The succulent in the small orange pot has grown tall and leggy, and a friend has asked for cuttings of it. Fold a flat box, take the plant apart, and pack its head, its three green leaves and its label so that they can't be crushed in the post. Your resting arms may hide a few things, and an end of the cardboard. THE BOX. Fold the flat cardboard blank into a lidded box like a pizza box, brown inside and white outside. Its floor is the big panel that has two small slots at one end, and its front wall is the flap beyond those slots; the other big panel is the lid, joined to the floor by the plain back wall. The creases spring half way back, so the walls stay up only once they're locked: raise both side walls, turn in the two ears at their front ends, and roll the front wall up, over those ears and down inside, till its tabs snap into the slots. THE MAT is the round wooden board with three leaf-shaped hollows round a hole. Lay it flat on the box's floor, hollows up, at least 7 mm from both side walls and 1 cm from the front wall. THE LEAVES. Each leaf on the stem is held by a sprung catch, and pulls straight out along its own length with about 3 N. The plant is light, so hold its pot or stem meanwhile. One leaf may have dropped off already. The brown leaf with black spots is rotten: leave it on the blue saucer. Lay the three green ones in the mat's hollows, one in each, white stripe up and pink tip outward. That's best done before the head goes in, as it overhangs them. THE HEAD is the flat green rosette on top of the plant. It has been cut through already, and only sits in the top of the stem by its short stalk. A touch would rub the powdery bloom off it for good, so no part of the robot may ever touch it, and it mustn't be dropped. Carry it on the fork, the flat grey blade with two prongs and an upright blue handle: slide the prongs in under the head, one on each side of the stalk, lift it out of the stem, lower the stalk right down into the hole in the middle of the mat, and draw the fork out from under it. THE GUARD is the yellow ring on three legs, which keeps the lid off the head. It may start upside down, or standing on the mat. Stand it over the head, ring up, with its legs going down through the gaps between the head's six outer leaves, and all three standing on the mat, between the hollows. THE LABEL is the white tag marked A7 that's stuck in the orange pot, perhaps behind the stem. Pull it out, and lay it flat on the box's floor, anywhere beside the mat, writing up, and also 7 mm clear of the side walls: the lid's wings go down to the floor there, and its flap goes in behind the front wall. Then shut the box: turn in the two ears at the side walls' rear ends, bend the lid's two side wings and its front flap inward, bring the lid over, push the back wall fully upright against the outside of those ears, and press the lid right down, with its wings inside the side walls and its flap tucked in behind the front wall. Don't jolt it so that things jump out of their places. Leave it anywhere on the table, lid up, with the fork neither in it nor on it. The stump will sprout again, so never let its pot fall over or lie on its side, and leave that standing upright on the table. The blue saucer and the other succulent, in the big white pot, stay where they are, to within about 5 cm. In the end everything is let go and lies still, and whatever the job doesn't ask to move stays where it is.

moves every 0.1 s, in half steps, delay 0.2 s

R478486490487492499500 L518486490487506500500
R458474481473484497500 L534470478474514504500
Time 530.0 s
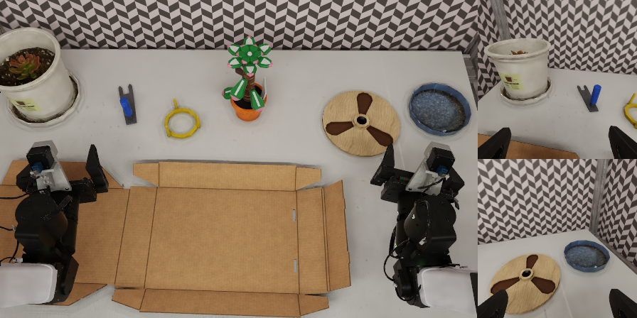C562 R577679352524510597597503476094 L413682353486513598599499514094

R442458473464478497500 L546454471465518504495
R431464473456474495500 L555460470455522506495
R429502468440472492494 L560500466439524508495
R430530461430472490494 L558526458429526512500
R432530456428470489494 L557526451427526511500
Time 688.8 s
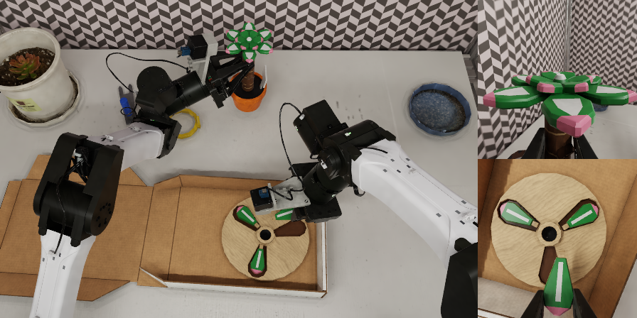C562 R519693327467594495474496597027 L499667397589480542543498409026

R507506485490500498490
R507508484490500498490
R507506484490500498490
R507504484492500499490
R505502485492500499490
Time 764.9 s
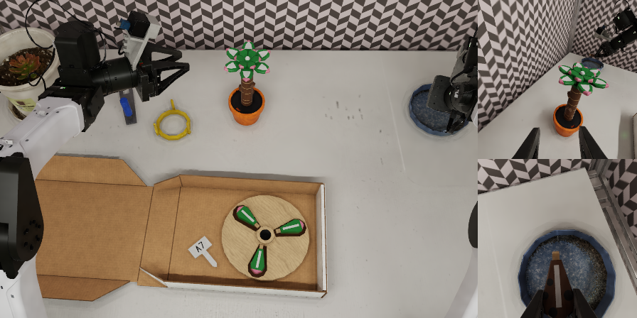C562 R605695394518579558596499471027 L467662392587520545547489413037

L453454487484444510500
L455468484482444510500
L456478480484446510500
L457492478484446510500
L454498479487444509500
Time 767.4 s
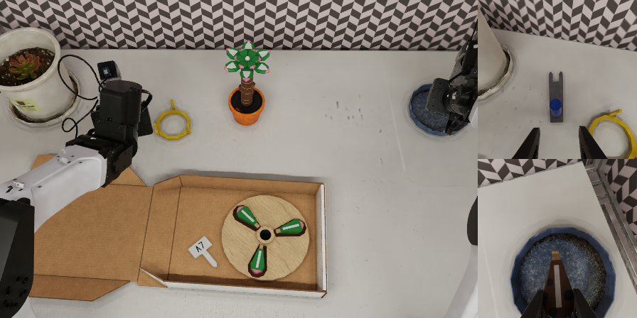C562 R606697394520580557595497470027 L434688383480557579597501523037

L494506499
L495500498
L495498498
L495496498
L495498496
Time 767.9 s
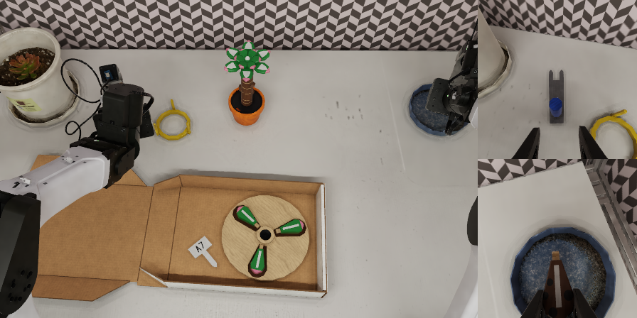C562 R606697394520580557595497470027 L434691383479557579597502524037

L495498496
L495498496
L495498496
L496496498
L498496499
L500494500
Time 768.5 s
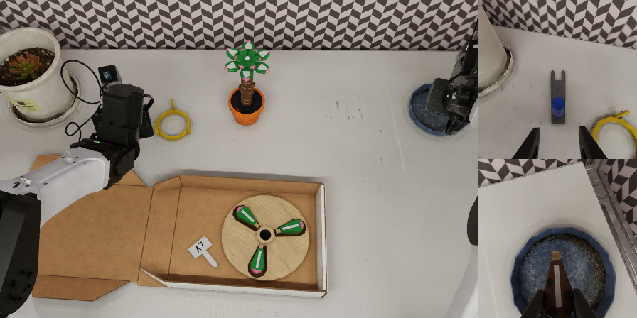C562 R606697394520580557595497470027 L433691383478557579597502526037

L500494500
L502494501
L502496501
L502496501
L502496501
L500496500
L502496501
L502496501
L500496500
L502496501
L502496501
L502496501
L502496501
L502496501
L502496501
R510524502 L499508511
R522550505500504500490 L497522521
R523562506 L493530530
R523576504500506500490 L494540537
R513574500 L493540534
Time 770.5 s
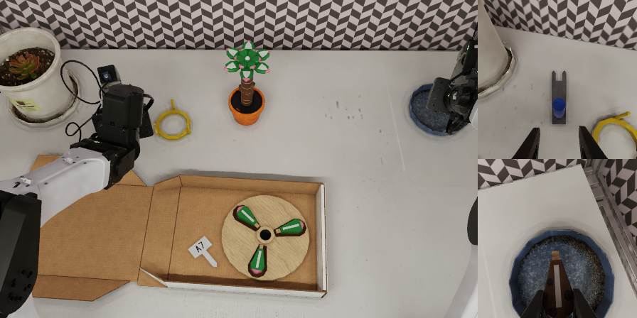C562 R607698395520579558595498470027 L433691383477556580596501526037

R506562501 L491532533
R505540504 L491524533
R505526504 L491522533
R504522502 L492526532
R504524502 L493532530
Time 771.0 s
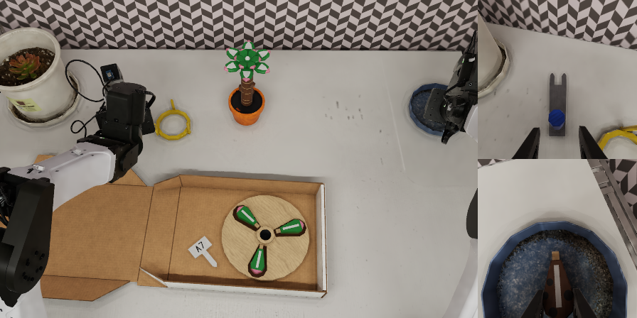C562 R609706394521579557595498469027 L432696388477556579596501527037

R503526499497502501515 L494528523497506501500
R503526497497502501515 L496524518497506501500
R502524496497502501511 L497518512
R502518496 L499516511
R503508497 L498518510
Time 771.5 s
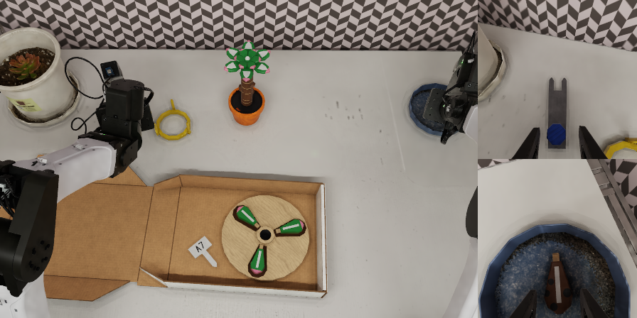C562 R609707395521579558595498468040 L432697391477556580596501527037

L498518510
R503476499 L497516507
R501452498 L498510504
R500424500 L501502503
R501400503
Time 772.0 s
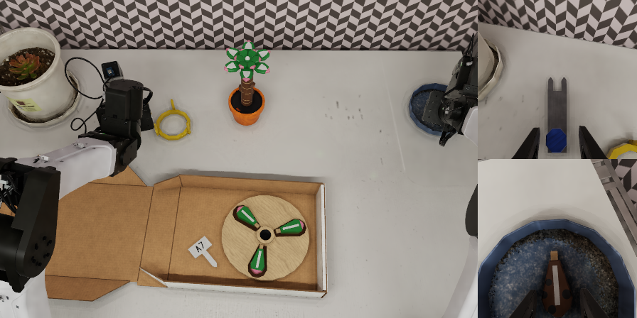C562 R609709395521580557595498468040 L431700392478557579597502526037

R501390507
R501390503505500498500
R500396500
R501402498
R499408497
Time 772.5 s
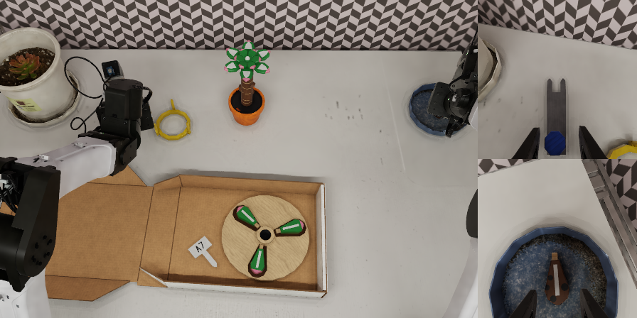C562 R609702395521581555595498468040 L431699392479556580597501525037

R500414496505500498500
R499416497507500499500
R500416500508500497500
R500416500508498497500
R499414502510498498500
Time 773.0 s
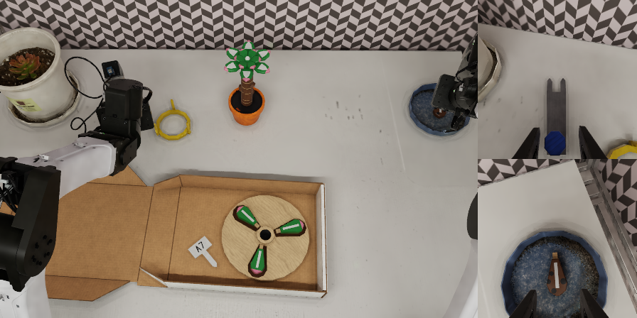C562 R609697395520582554595498468040 L431699392479556580597501525037

R500416500510498498500
R500422500510498498500
R499428502510498498500
R499430502510498498500
R497432503510498498500
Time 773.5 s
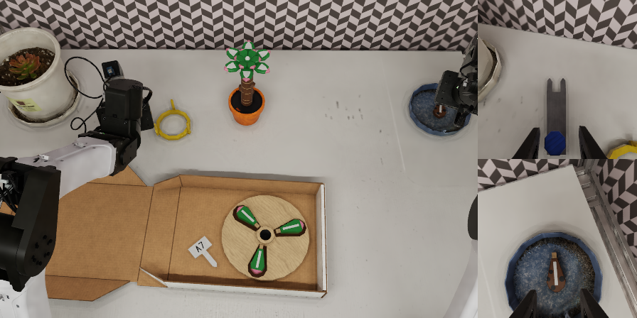C562 R609694395520582553595498468040 L431699392479556580597501525037

R497432503511498496500
R498438504511498496500
R498456504508498497500
R498484504
R498510499
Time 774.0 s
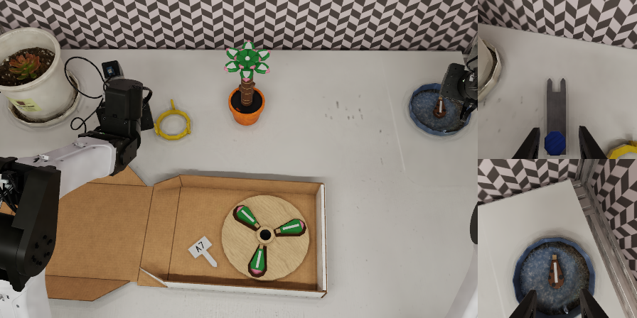C562 R610686395521579557595498467040 L431699392479556580597501525037

R497522497493500501500
R497520497
R498518499
R499516502
R501514503
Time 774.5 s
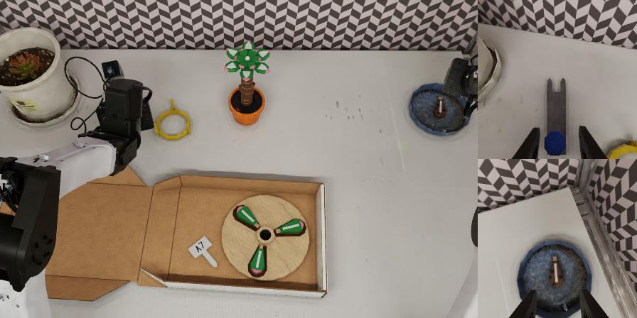C562 R609683395521579557595498467040 L431699392479556580597501525037

R501514503
R502514501
R500514500
R500510500
R500504500
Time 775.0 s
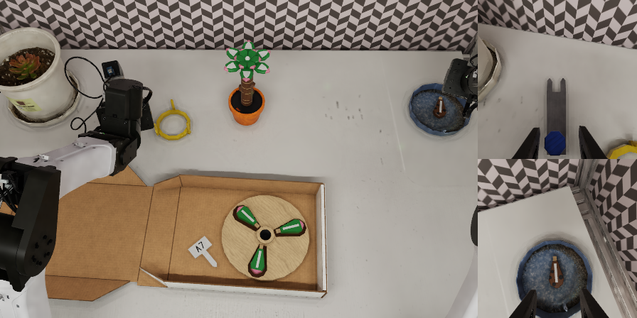C562 R610684395521579557595498467040 L431699392479556580597501525037

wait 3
L496502498
L492502499
L493502497500498500470
L495502498500498500470
L495502498500498500484
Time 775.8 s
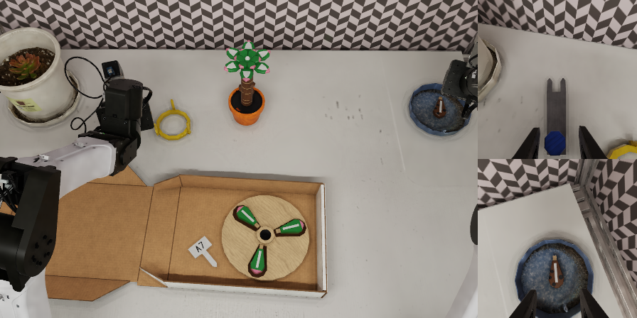C562 R610685395521580556595498467040 L431699392479556580597501525030

L495502498500500500493
L494500499500500500493
L495500498500500500493
L495500498
L495502498
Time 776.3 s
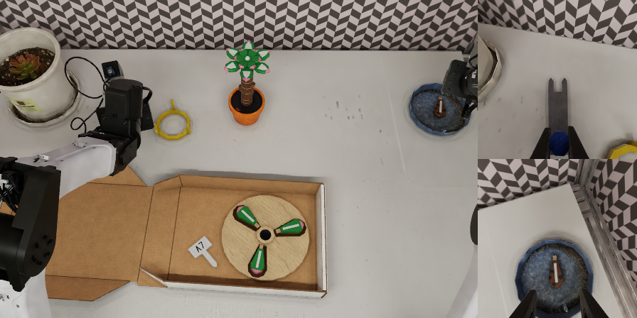C562 R610685395521580556595498467040 L431699392479557580597502525016

L495502498
L496500498
hold
hold
hold
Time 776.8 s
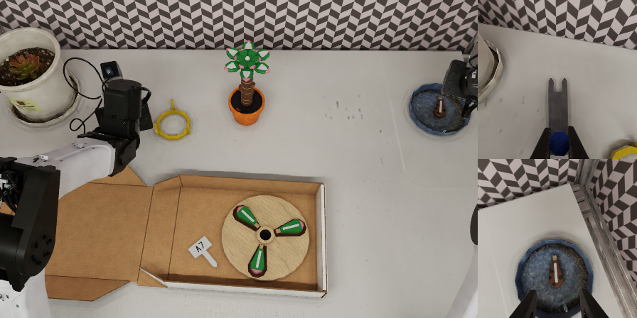C562 R610685395521580556595498467040 L431699392478556580597501525016

hold
R480492480503490499505 L501486498
R459482459504480500505 L503470499
R441468440506470501500 L502456501
R433432445515466500506 L504430495
R428408456522462499506 L506404496
R424412459522460499500 L511382496505500498490
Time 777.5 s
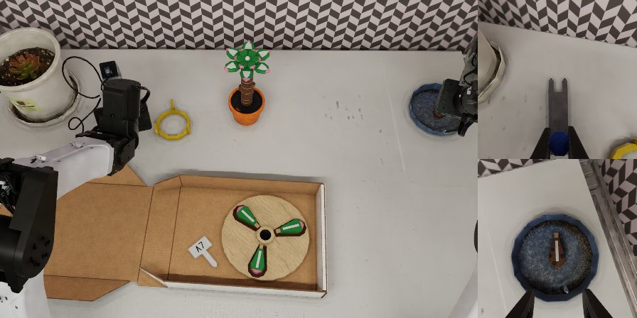C562 R606690386517583553596497473046 L430699391478558578597502526016

R422430454518460499505 L525368494511504496490
R421444446514460502505 L537368486512508497490
R421450442513460501500 L542376475512510497490
R421448442514458502506 L564398465510518498490
R420444444514458502506 L580414460510524498490
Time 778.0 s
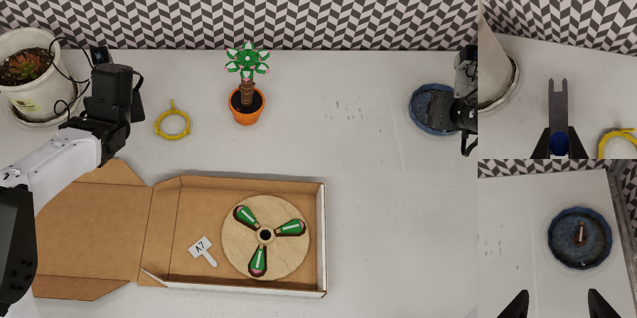C562 R594680375505579561600499493055 L430685387478560577597504525016

R420446444514460502500 L587430454508528497490
R437456460510468502500 L567450464506522496490
R437464454507468503505 L565456464506522496490
R436468447507468503505 L568454461506524496490
R425468428505464504500 L580448451508528497490
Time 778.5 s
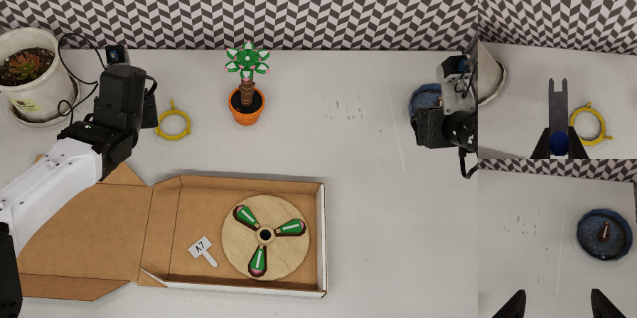C562 R583673366493575566599498513061 L442675380488559580599503513016

R436468442505470504500 L571446464511524496490
R437464445505468504506 L569444463511524496490
R435470440505468504506 L568446461509526495490
R426476427503464503500 L578448450508528497490
R438478439503470503500 L568450461508524497490
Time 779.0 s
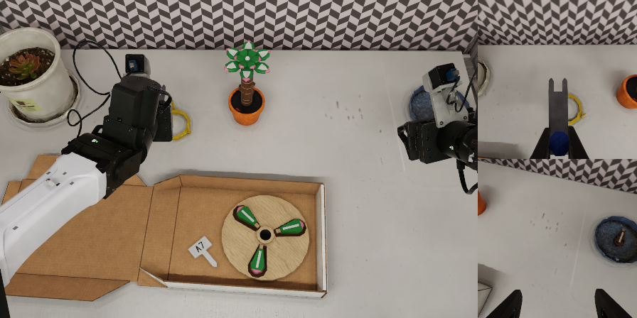C562 R574668358483572567596498528069 L452672372499560580600502500016

R456482460503478503500 L568448461509524495490
R475492478500486504500 L567450458507524494490
R481500483496490505500 L579446448507528494490
R481500483498492505500 L567450458507524494490
R483498484498492504500 L566450457507524494490
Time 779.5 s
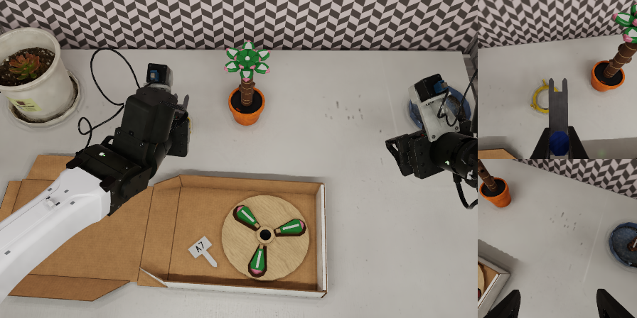C562 R567664352475571566592497538070 L464668364510560579599502486016

R484498486498492504500 L562452460507522494490
R486498487498494504500 L566448457509524495490
R489496491 L567444460510524493490
R494496493 L550444472510518493490
R497496497 L537448495510512492490
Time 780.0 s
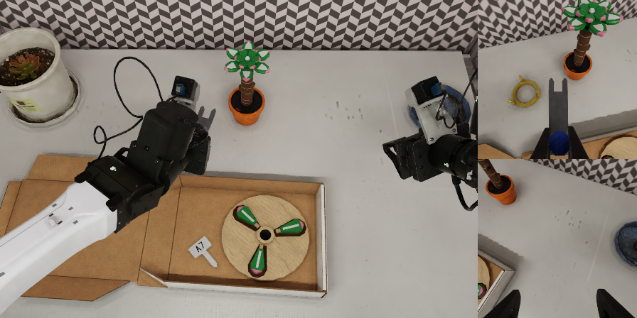C562 R566665350472572564591499541070 L475666355521561576596502472016

L534448511510508492490
L537444519511508490490
L540450523510508492490
L538462522510508493490
L535470520507508494490
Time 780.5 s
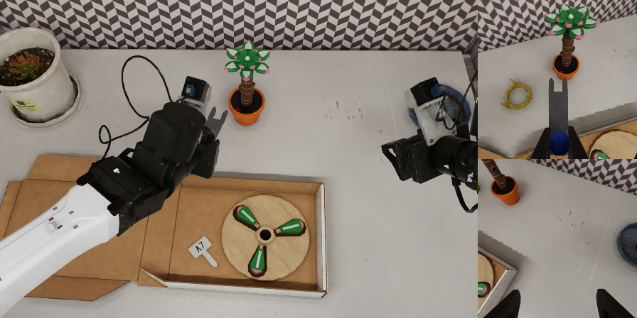C562 R565664349471571564591499542070 L479663354525560576595502468016

L533470519507508494490
L535464520508506493490
L530464516510506493490
L527466512510506493490
L523466508508504493490
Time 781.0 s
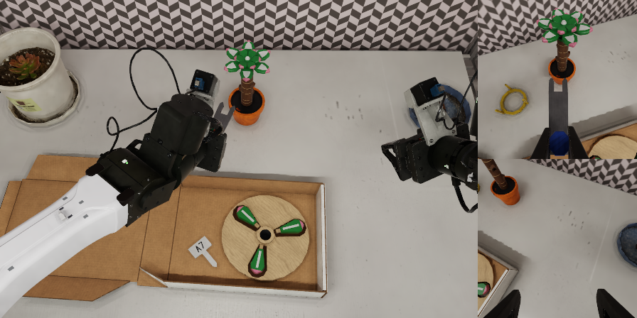C562 R565664349471571564591499542070 L481663357526561575594502466016

L523466508508504493490
L523466508508504493490
L523466508508504493490
L518470508508504493490
L515482505506502496490
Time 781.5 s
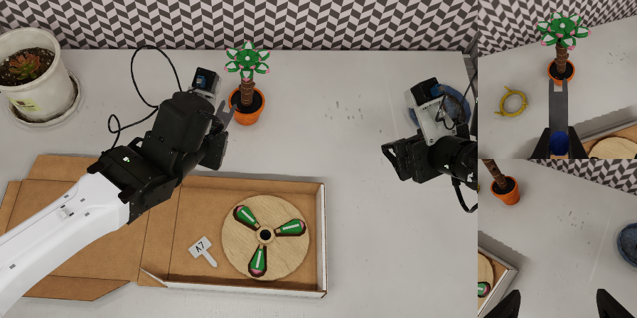C562 R565664349471571564591499542070 L482662357527560575594502465016

L510490502
L508494501
L504494502
L501496503
hold
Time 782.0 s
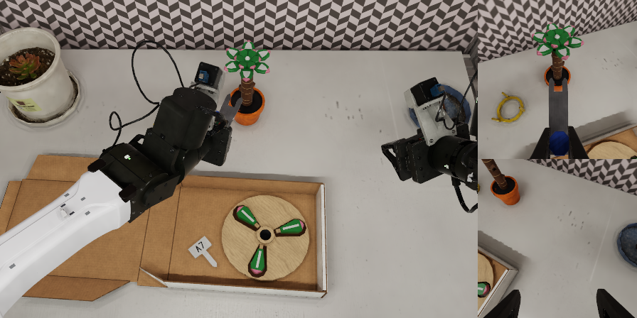C562 R565664349471571564591499542070 L484659358529558576593501464016

hold
hold
hold
L503500512
L507500523
L511502534
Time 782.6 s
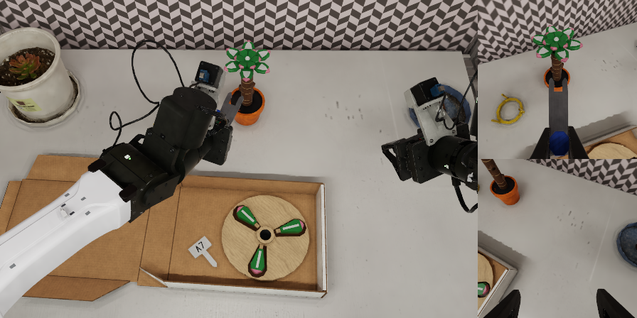C562 R565664349471571564591499542070 L484659358529557577593501464016

L508504536
L507504538
L503502537
L497502527
L496504523
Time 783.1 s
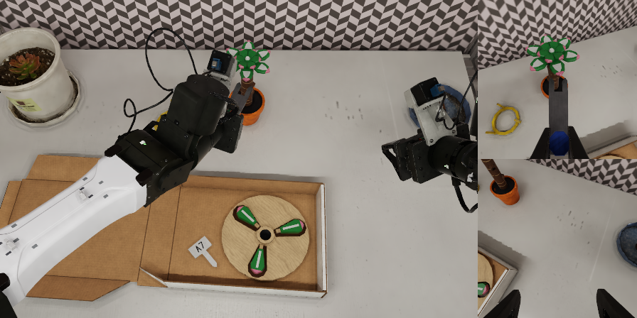C562 R565664349471571564591499542070 L489658364529556577593501464016

L498506519
L499506522
L494510517
L491512509
L490514502495498502490
